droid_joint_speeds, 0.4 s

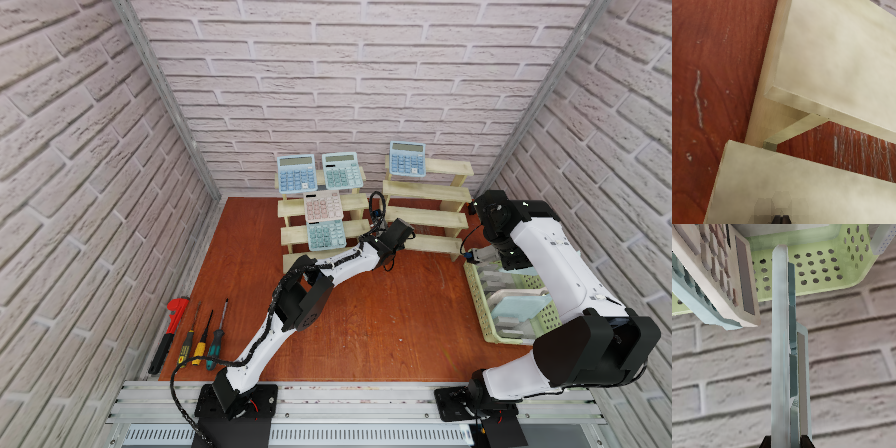R joints -5 92 89 -84 48 -83, 290 -432 244, 4 -74 -67, 98 -8 16, 11. L joints -49 140 115 -19 -24 -53, 470 -126 79, 73 -23 -64, 7 -91 40, 0. Camera -48 60 799, 63 0 -78, 0 -100 1

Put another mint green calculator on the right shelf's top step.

[-0.10, -0.36, -0.08, 0.89, -0.84, -0.25, 1.00, 0.00, 0.00, 0.00, 0.00, 0.00, 0.00, 1.00]
